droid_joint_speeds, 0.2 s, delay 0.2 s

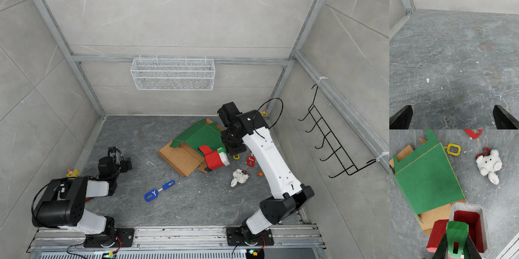R joints 24 90 109 -94 10 95, 283 -207 282, 31 -4 -95, -91 -32 -28, 16. L joints 4 87 18 41 -3 -1, 361 340 56, 88 11 -47, 13 -99 0, 94. Camera -124 -42 876, 65 -2 -76, -1 -100 2

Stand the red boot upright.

[-0.08, 0.41, 0.44, -0.06, 0.41, -0.25, 1.00, 0.00, 0.00, 0.00, 0.00, 0.00, 0.00, 0.00]
